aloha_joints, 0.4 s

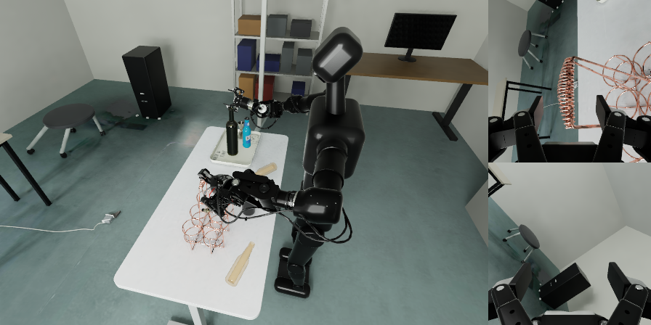R joints 49 -25 42 17 12 27 21, 626 -497 284, 98 -15 13, -19 -54 82, 87. L joints -47 81 -37 -95 -30 -16 33, 427 309 332, 66 -52 -53, -65 -4 -76, 61. Camera 101 954 1020, 21 -74 -64, -96 -27 0
[-0.822, 1.420, -0.646, -1.663, -0.532, -0.277, 0.577, 0.70, 0.849, -0.429, 0.728, 0.294, 0.203, 0.477, 0.369, 1.00]

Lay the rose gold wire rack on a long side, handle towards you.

[-0.845, 1.292, -0.641, -1.643, -0.452, -0.198, 0.549, 0.58, 0.849, -0.429, 0.728, 0.294, 0.203, 0.477, 0.369, 1.00]
